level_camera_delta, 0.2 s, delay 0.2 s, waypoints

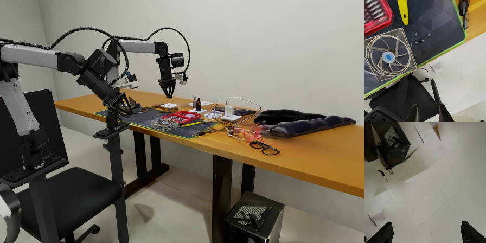R -187 244 822, 71 71 -5, 33 -39 -86, 76. L -68 282 1270, 12 99 -1, 43 -6 -90, 24. Camera 486, 0 32 95, 100 0 0

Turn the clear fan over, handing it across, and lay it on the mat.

R561521590474460472501 L508568547499466515499
